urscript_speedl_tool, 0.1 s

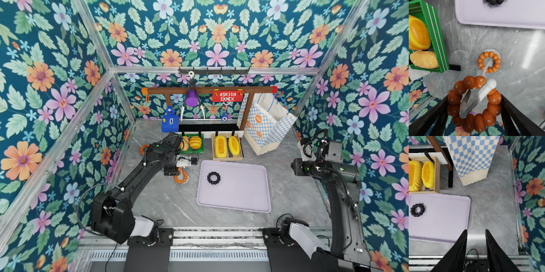R 406 645 358, -1 83 56, 100 1 0, 33. L -138 741 412, 4 95 32, 2 32 -95, 75. Camera 901, 1 78 63, 100 -1 0

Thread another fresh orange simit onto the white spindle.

speedl(in_tool([0.000, 0.000, 0.000, 0.00, 0.00, 0.00]), a=5) # right
rq_move(166) # right
speedl(in_tool([-0.001, 0.002, 0.010, -0.11, 0.15, -0.05]), a=5) # left
rq_move(60) # left
